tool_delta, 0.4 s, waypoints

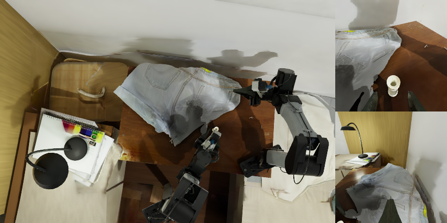R 267 1053 244, -99 5 11, 11 0 99, 1. L 198 1196 86, 49 40 78, 85 -1 -53, 44. Camera 1248, 0 99 15, 100 0 0

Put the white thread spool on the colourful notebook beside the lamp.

R500500500500500500499 L491503529500499501499
